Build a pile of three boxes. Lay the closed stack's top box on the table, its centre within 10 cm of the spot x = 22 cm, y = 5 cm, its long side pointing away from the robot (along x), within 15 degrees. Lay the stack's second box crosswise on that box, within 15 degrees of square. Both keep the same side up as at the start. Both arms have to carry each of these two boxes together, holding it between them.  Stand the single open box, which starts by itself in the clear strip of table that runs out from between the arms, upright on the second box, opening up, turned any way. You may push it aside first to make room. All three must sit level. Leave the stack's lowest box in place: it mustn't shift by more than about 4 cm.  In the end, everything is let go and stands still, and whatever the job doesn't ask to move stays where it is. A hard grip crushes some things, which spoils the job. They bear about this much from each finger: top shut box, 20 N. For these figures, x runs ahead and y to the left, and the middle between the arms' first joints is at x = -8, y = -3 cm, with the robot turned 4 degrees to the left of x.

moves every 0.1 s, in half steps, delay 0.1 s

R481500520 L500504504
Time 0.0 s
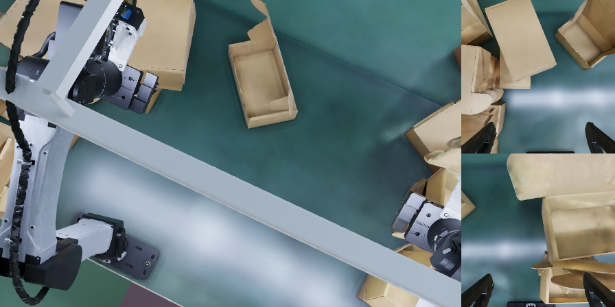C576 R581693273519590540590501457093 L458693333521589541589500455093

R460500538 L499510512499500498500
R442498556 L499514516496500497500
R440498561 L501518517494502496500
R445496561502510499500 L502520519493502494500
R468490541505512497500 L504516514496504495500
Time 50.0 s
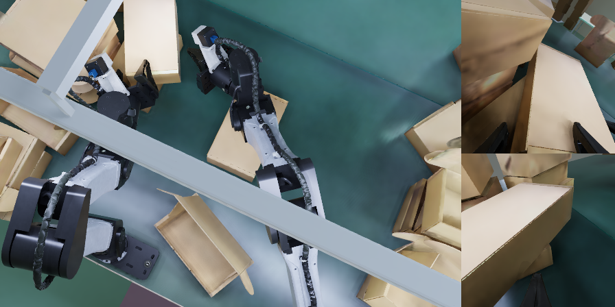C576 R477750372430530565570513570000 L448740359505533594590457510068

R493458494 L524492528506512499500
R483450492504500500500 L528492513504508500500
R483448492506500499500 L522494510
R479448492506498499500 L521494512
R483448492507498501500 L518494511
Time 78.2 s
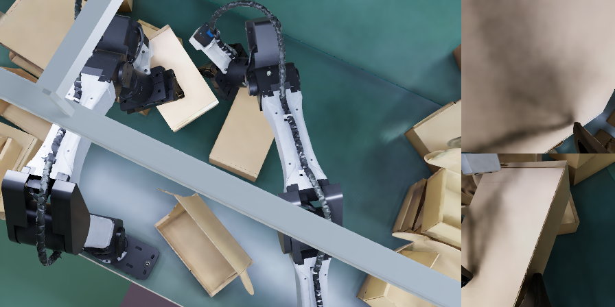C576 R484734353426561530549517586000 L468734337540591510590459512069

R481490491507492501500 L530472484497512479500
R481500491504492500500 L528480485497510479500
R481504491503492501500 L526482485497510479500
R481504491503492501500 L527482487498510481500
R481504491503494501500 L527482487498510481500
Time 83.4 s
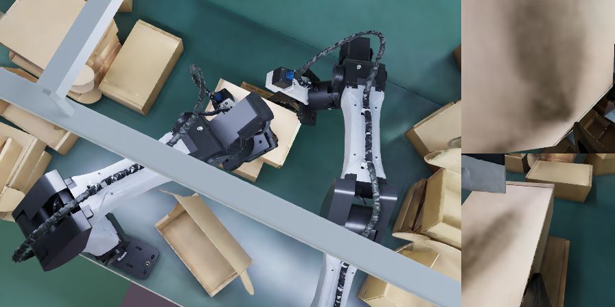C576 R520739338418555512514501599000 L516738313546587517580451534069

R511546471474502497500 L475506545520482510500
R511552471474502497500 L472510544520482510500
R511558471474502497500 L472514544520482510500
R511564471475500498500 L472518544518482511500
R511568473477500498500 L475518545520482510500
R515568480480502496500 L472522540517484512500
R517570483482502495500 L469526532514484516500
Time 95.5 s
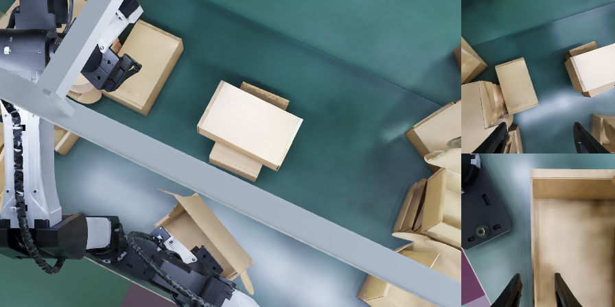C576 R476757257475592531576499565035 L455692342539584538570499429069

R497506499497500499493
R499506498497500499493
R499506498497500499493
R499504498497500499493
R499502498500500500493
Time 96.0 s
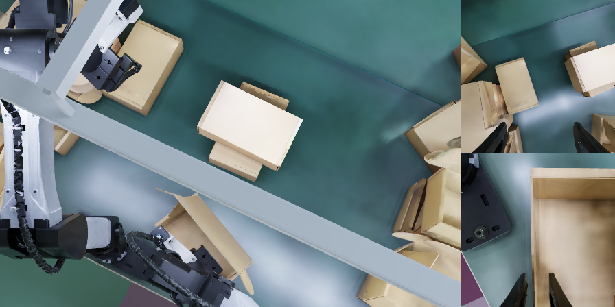C576 R476758257475592531576499565023 L455692342539584538570499429069

R497500499500500500493
R497500499500500500493
R499500498500500500493
R498500501500500500494
R498498501500500500495
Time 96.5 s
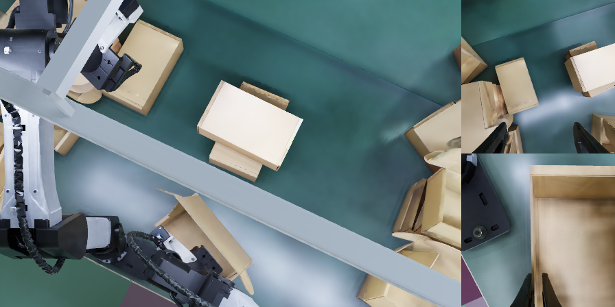C576 R476758257475592531576499565011 L455692342539584538570499429069

R498498501500500500495
R500498500500500500495
hold
hold
hold
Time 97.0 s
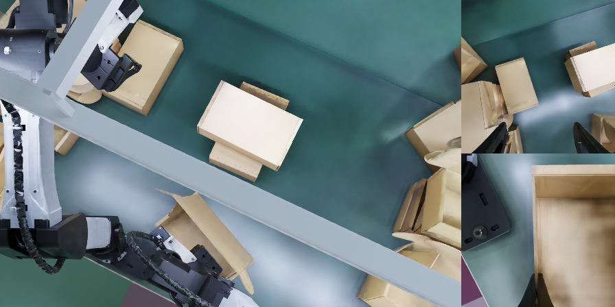C576 R476758257475592531576499565002 L455692342539584538570499429069

R500498500500500500506
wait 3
R500480504
R502462510
R507428521
R512400534
R521382545502492504500
R529382548501486502500
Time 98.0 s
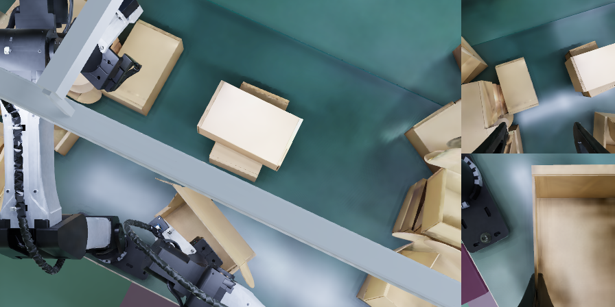C576 R476748262476592531577499564002 L455692342539584538570499429069

R541392549497476499500
R544402548496468495500
R547412553496462495500
R546424556496458495500
R541454556493458494500
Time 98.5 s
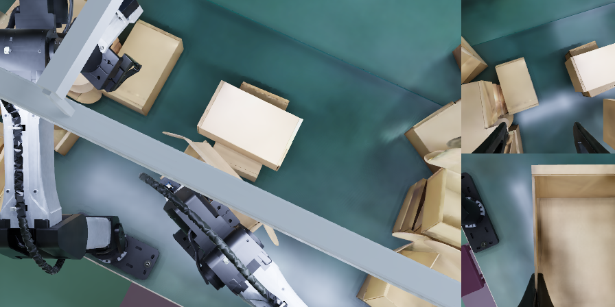C576 R485725278472590532572498569002 L455692342539584538570499429069

R537474551494460496500
R527484543493462499500
R525490548496466500500
R522490556497470504500
R521494559497474504500
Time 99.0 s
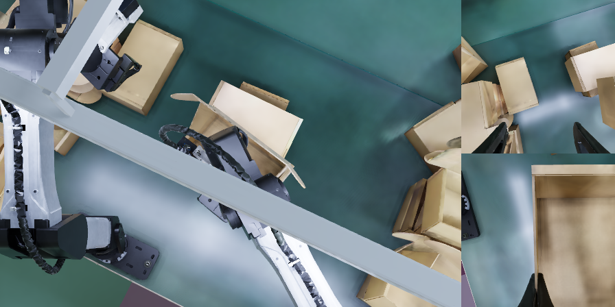C576 R494720293471592525561498579002 L455692342539584538570499429069

R520502561498478505500
R515504561500482504500
R511506552500484504500
R508508545500486504500
R506512537501488506500
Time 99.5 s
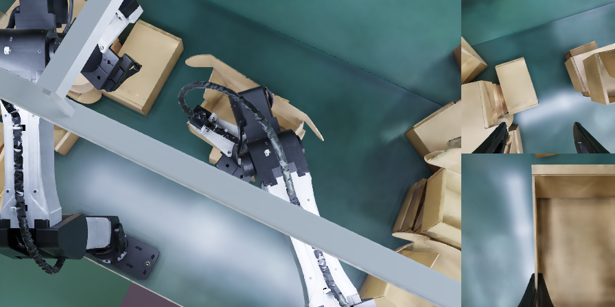C576 R500722307470593522556498583002 L455692342539584538570499429069

R504512531501490506500
R499508521501492506500
R492508515501494506500
R489508510502494508500
R489512510502494508500
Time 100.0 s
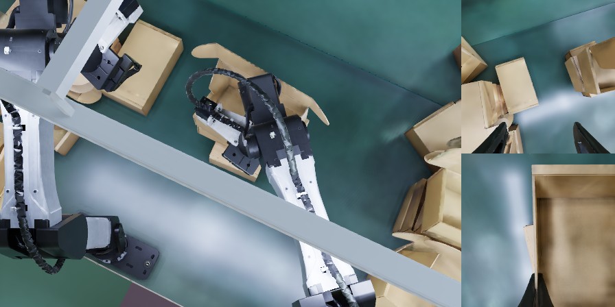C576 R502725311470593520554499584002 L455692342539584538570499429069

R491518509502496508500
R492522506501496506500
R492528502498496505500
R491526500498496505500
R491522500498496505500
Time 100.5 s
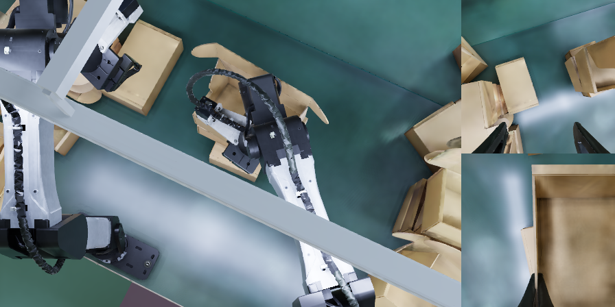C576 R502726312469593522553498585002 L455692342539584538570499429069

R491518500498496505500
R491512500498496505500
R493512499498496505500
R492512497498496505500
R492512497498496505500
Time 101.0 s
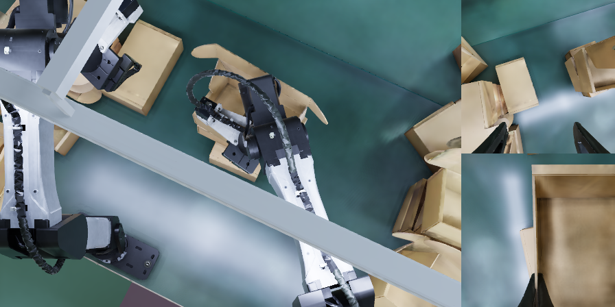C576 R502728312469592522553498585002 L455692342539584538570499429069

R493510499498498505500
R495506498
R497504499
R499504498
hold
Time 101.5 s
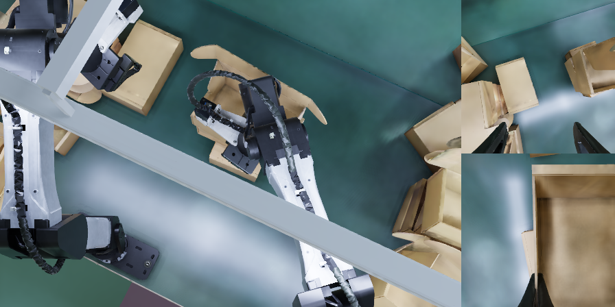C576 R501729312466592521552499585002 L455692342539584538570499429069

hold
hold
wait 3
R501502497497500499536
R501502497497500499536
R501502497499500498521
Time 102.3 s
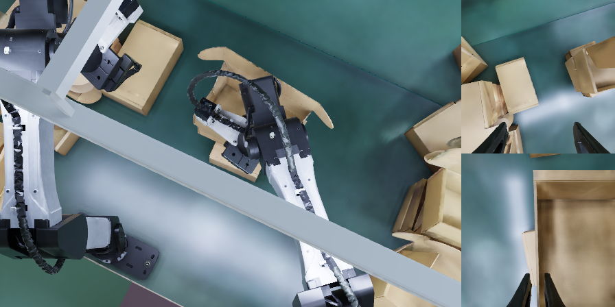C576 R501729312466592521552500585027 L455692342539584538570499429069

hold
R500496500
R500496500
R500480500
R502464499
R502432499
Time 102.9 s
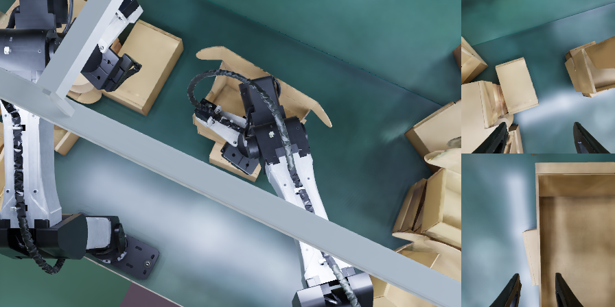C576 R501729311466592519552501585037 L455692342539584538570499429069

R500406500
R498390481508500503500
R501390460509500505500
R504394434503502501500
R500374420501500502500
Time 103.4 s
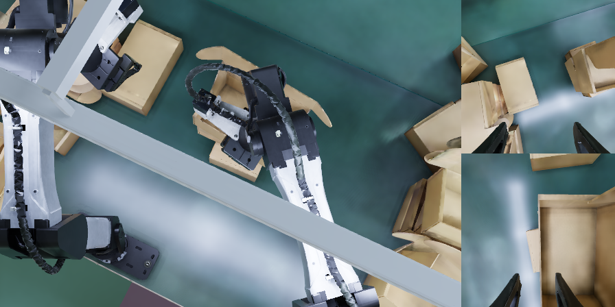C576 R501714310466591522552499585037 L455692342539584538570499429069

R500390414503500501500
R505426412497502499500
R510464413492504497500
R510482431494504496500
R509490447496504495500
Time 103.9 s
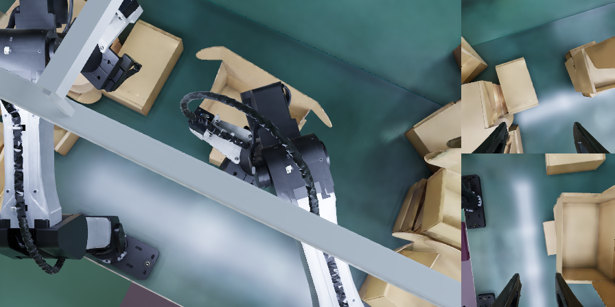C576 R501699297465591521551500586037 L455692342539584538570499429069

R507490459
R506486466
R506484471
R505482473504504500500
R505484473504504500500
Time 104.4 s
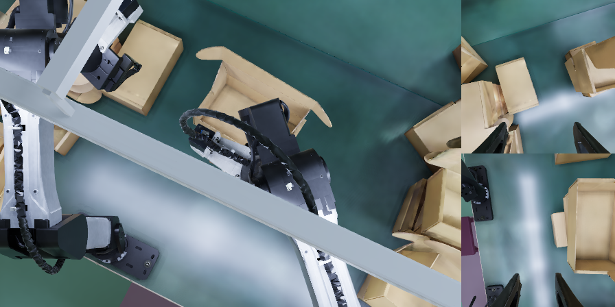C576 R502699290466592518551502586037 L455692342539584538570499429069

R505486473
R505486478
R504484485506502499500
R504486489506502499500
R503488492504502500500
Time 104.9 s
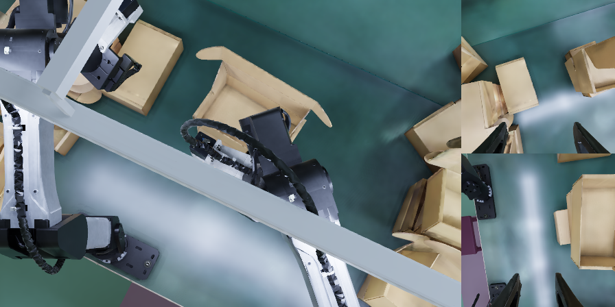C576 R502699287466592518551502586037 L455692342539584538570499429069

R503488492504502500500
R503486492506502499500
R503488492504502500500
R502490495
hold
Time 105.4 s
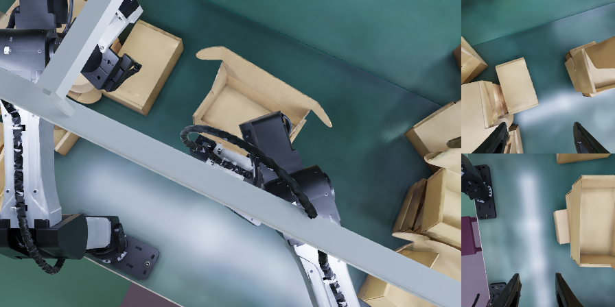C576 R502697286466592520552500586037 L455692342539584538570499429069

hold
R499502503
R499502503
hold
hold
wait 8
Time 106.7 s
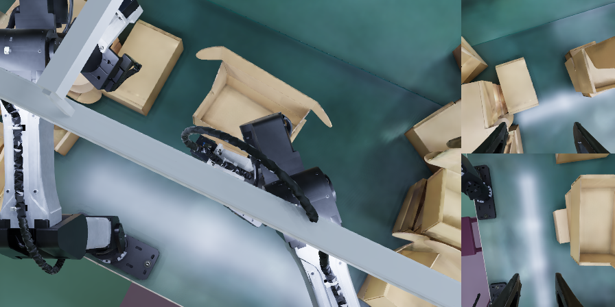C576 R502697286466592520552500585037 L455692342539584538570499429069

hold
hold
hold
hold
hold
